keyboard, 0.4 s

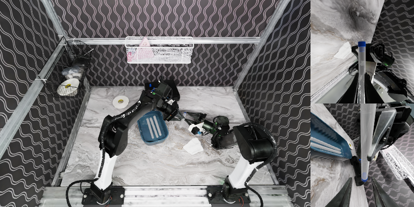R 184 734 488, -85 0 53, 24 -89 39, 42. L 142 697 455, 80 57 -18, 60 -78 20, 13. Camera 886, 0 78 62, 100 0 0

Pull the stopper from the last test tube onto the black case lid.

R> a9 r1 w4 x1 L> x13
